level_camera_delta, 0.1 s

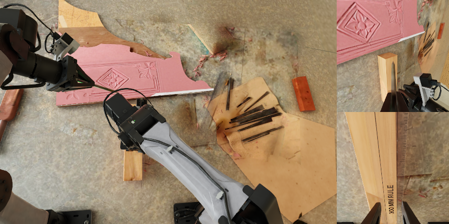R -7 612 82, -2 100 2, 100 2 0, 30. L -156 521 232, 67 73 8, 73 -68 3, 7. Camera 712, 13 95 29, 99 -14 0

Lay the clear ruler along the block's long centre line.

R497518499498496499485 L500500500500500500493
